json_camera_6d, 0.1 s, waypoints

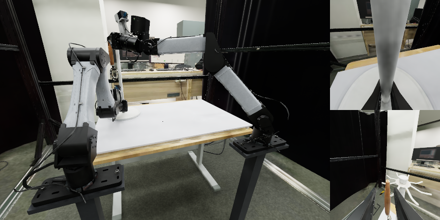R -252 -340 661, -78 -38 50, 61 -28 74, 39. L -262 -40 854, 1 -20 98, 100 1 -1, 19. Camera 341, 0 -93 -36
{"right": {"position": [-0.252, -0.340, 0.661], "rotation": [0.141, -0.880, -0.453, 0.609, -0.284, 0.741], "gripper": 0.039}, "left": {"position": [-0.262, -0.040, 0.854], "rotation": [0.006, -0.980, -0.197, 1.000, 0.009, -0.013], "gripper": 0.019}}

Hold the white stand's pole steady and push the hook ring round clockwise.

{"right": {"position": [-0.258, -0.331, 0.662], "rotation": [0.127, -0.882, -0.454, 0.609, -0.292, 0.738], "gripper": 0.040}, "left": {"position": [-0.262, -0.040, 0.854], "rotation": [0.006, -0.980, -0.197, 1.000, 0.009, -0.014], "gripper": 0.000}}
